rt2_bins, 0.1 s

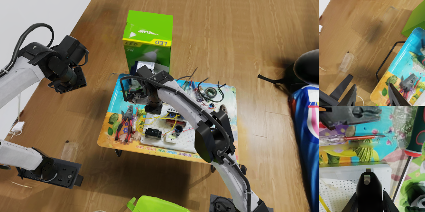R 341 32 52, 13 12 -99, 99 5 13, 34. L 299 323 196, 29 22 -93, 57 -82 -1, 46. Camera -46 -77 814, 47 10 -88, 21 -98 0

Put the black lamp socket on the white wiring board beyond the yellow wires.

0 128 128 129 127 129 128 255 128 128 128 128 128 128 127
